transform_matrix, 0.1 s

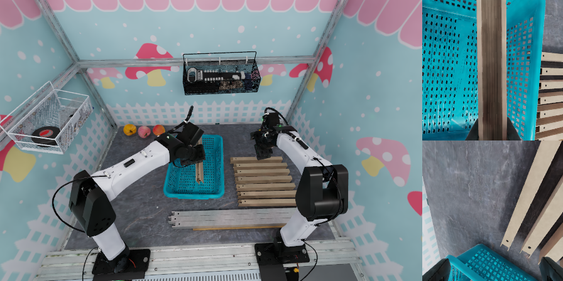R 419 -265 146, 45 16 -88, -86 -19 -47, 84. L 344 9 178, 41 -30 -86, 3 -94 34, 19. Camera -90 -22 795, 65 -3 -76, -4 -100 1
right matrix: 0.238 -0.861 0.451 0.419 -0.970 -0.187 0.155 -0.265 -0.049 -0.474 -0.879 0.146; gripper: 0.084
left matrix: 0.913 0.027 0.407 0.344 0.163 -0.939 -0.304 0.009 0.374 0.344 -0.861 0.178; gripper: 0.019

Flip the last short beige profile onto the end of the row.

right matrix: 0.420 -0.697 0.581 0.430 -0.899 -0.233 0.371 -0.219 -0.123 -0.678 -0.724 0.183; gripper: 0.085
left matrix: 0.880 0.040 0.473 0.349 0.312 -0.800 -0.512 0.002 0.358 0.598 -0.717 0.220; gripper: 0.000
